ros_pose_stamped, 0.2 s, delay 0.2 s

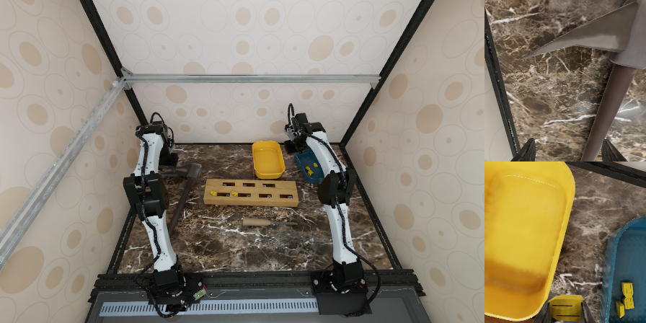R 555 -191 144, 38 9 -92, 29 -96 2, 26. L 436 393 157, 9 10 -99, -4 -99 -11, 55. Camera -127 72 886, 64 -2 -77, -2 -100 1
right_pose: {position: {x: 0.5551, y: -0.1906, z: 0.1437}, orientation: {x: -0.969, y: -0.145, z: -0.199, w: 0.019}}
right_gripper: {position: 0.0255}
left_pose: {position: {x: 0.4362, y: 0.3933, z: 0.1573}, orientation: {x: -0.997, y: 0.023, z: -0.043, w: 0.052}}
left_gripper: {position: 0.0554}

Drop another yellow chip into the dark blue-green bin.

right_pose: {position: {x: 0.5702, y: -0.2520, z: 0.1347}, orientation: {x: -0.974, y: -0.122, z: -0.189, w: 0.003}}
right_gripper: {position: 0.0042}
left_gripper: {position: 0.0561}
